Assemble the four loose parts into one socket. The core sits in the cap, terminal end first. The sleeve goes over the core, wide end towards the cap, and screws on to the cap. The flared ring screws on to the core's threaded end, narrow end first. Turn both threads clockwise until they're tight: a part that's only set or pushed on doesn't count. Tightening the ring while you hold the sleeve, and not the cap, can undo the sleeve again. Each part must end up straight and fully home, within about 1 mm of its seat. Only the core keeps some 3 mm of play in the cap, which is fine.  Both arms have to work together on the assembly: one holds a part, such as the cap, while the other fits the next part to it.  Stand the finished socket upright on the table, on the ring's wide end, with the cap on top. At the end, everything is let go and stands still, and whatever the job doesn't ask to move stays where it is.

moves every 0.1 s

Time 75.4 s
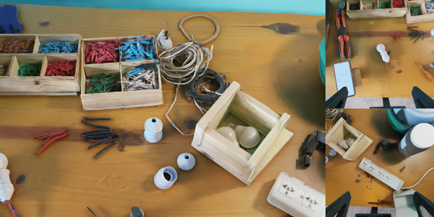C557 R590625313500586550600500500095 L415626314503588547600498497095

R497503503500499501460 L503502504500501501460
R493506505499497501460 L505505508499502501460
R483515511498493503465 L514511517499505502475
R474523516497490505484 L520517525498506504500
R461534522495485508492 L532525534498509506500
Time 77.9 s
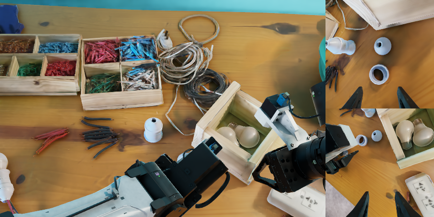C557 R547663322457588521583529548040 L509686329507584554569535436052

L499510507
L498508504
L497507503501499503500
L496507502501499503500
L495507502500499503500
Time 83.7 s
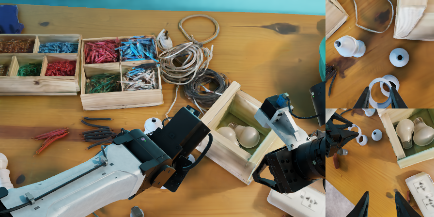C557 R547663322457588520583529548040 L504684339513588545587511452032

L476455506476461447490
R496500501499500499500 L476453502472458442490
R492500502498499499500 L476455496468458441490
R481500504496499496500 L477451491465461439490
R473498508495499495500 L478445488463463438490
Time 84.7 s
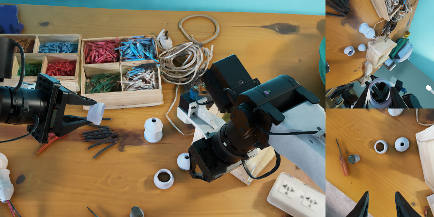C557 R516668325472596504581521555040 L470648345580552531517432571032

R441518482494503479500 L485440472472492456490
R450521477496503480500 L493453475479497466490
R458523476498504481500 L497463477485500474490
R472525479499504483500 L502474481491502483490
R480525484501505486500 L504481484496503489490
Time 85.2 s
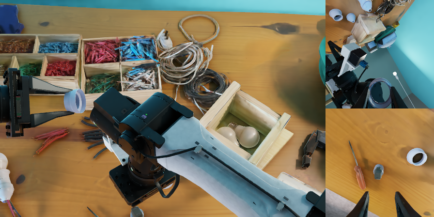C557 R492677317490600500581508559040 L465637342590533529490449586032

R491523490501505489500 L504485487498503492490
R497521495501504492500 L504487488500503494490
R502517502502504495500 L503488488501503495490
R503514504502503497500 L503489488501503496490
R504513504502503498500 L502490490502502496490
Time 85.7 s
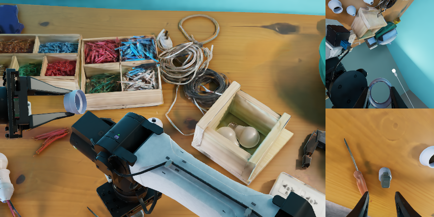C557 R489686313500600499582501557040 L465635339592529527489452587032

R503510504502502499500 L501493494501502497490
R502505505 L500498498
R501501505 L500500501
R501498505
R502499504 L500502502
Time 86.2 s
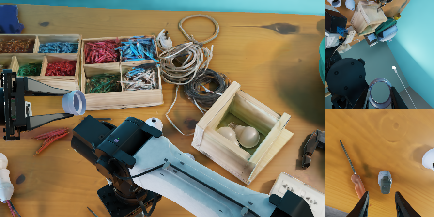C557 R489688313500600499582501557040 L466633338593526526489451587032

R503499503 L500502502
R503498503 L500502502
R503498502 L500502502
R502498502 L500502502
R501498501 L500501502
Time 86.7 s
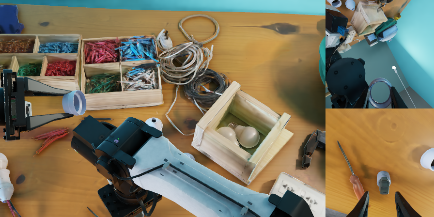C557 R489688314501600500583499556040 L466633338593526526489452587032

R501498500
R500498500
R500498500
R499497501
R499497500
R499497500
R499497501
R500498501
R501499501
R503503501
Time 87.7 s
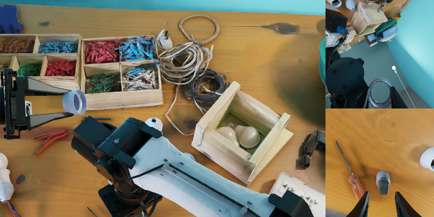C557 R490689313501600500583499556040 L466633338593526526489452587032

R504506501
R505508501
R504508503
R502507504
R500506504
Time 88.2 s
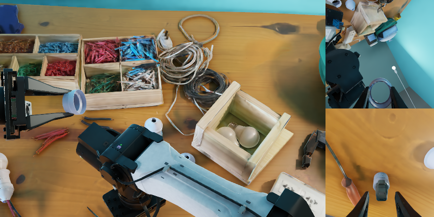C557 R491693313502600500583499556040 L466633338593527526489452587032

R499504504
R500503504
R500501503
R501500503
R501499502
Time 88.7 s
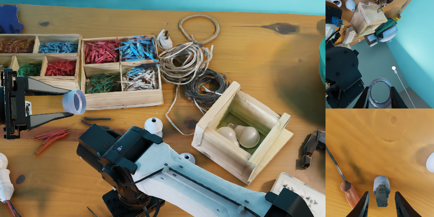C557 R491694313501600500583499556040 L465633338593527526489452587032

R501499502
R502499502
R502499502
R502499501
hold
hold
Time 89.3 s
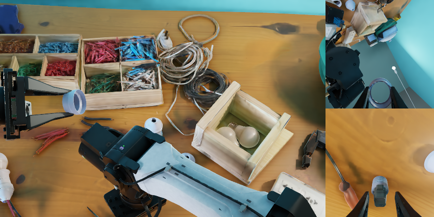C557 R491694314501600501583499556040 L465633338593527526489452587032

hold
hold
hold
hold
R500500500499501500466
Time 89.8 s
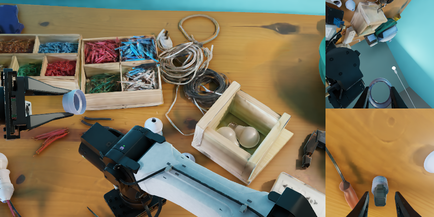C557 R491694314500600501583499556040 L465633338593527526489452587032

R500500500499501500466
R500500500499501500484
R499500500499500500493
R499500500499500500493
R499500499499500500493
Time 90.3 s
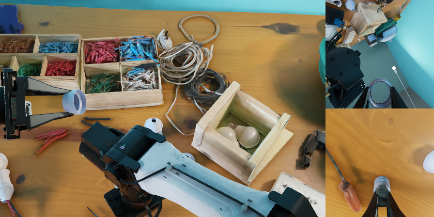C557 R491694314500600501583499556014 L465633338593527526489452587032

R499499500
R500498500
R500495500
R501493499
R501488499
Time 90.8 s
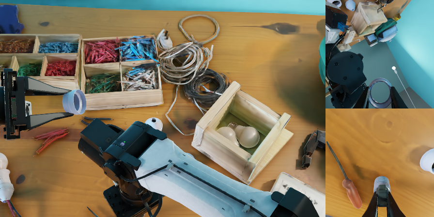C557 R491692314500600501583499556014 L465633338593527526489452587032

R501483499500499500490
R500474502503497504490
R501468504504494507490
R500453509508489515490
R498442513512485522490
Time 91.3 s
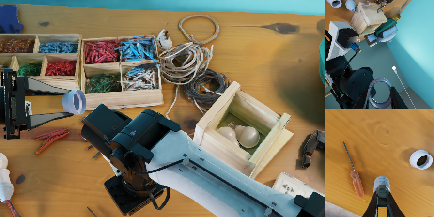C557 R492680316492600505580503560014 L465633338593527526489452587032

R495432519516479530490
R489427525520474536490
R483423529524470542490
R480420530526467545490
R475420528527466545490
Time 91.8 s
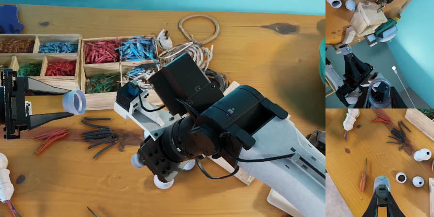C557 R494651326448583521557516581014 L465633338593527526489452587032

R472419526527465545490
R470429519525468540490
R470437513522470536490
R469449507519476529490
R469460505516481523490
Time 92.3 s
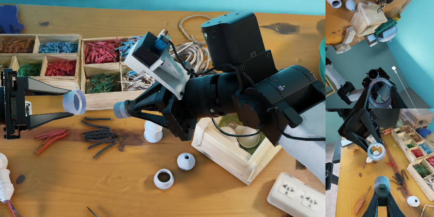C557 R489628333415550517526510596014 L465633338593527526489452587032

R470479505511486516490
R471494505507491510490
R473502504504494506490
R475503503503495505490
R477501502503496505490
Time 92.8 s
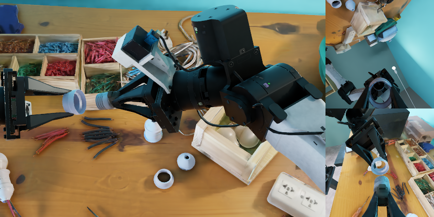C557 R483627335411543514518506598014 L465633338593527526489452587032

R479500503503497505490
R482500503502498504490
R483501503502498504490
R485501504502498503490
R486502504502498503490
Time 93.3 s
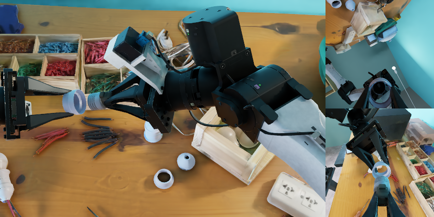C557 R480626335410541513517505598014 L465633338593527526489452587032

R487502504501499503490
R488502503501499503490
R489502503501499503490
R489502503501499503490
R489502503501499502490
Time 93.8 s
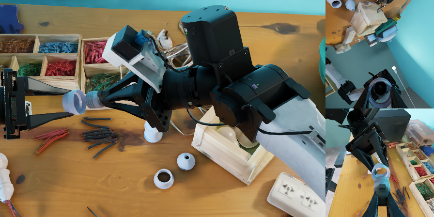C557 R479626335409540513517505598014 L465633338593527526489452587032

R491503502
R494502502
R498498502
R499496501
R500497500
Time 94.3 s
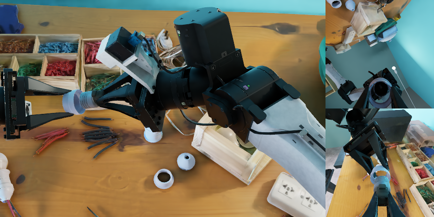C557 R477627336409540513516505599014 L465633338593527526489452587032

hold
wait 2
R500501500500499501490
R500501500500498503490
R500503501499496505490
R499506500498495506490
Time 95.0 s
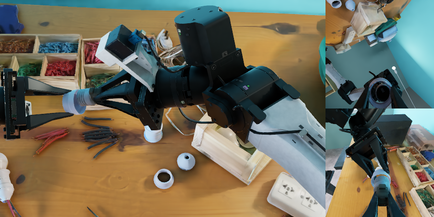C557 R476626336407536511514504599014 L465633338593527526489452587032

R500509500497495506490
R501510502497496505490
R501509502497497503490
R501508502498498502490
R502508501
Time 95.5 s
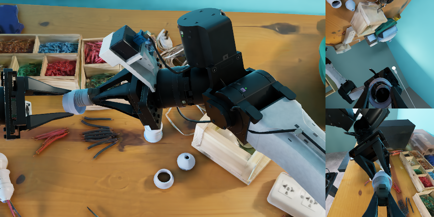C557 R475626336405530507509505599014 L465633338593527526489452587032

R503509501
R503510501
R503509501
R502504501
R500502500
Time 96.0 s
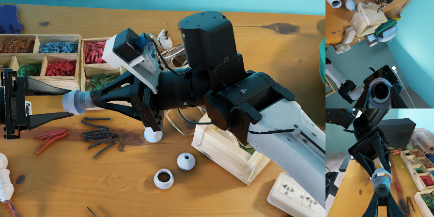C557 R476628336405531507509507599014 L465633338593527526489452587032

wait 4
R499502499
R498503498
R495503498
R493502497500500499490
R492501499
